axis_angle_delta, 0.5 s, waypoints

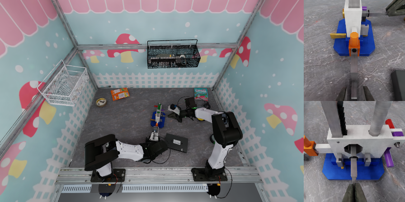R 372 -91 79, 16 83 -54, 98 -17 2, 5. L 229 19 61, 85 -16 -50, -19 -98 0, 22. Camera -125 46 876, 63 -1 -78, -1 -100 0

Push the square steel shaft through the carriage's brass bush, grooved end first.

right position: 0.5 2.6 -0.1; rotation: 0.74 0.18 -0.65 0.6; gripper: 0.0
left position: 0.0 0.0 0.0; gripper: 2.2
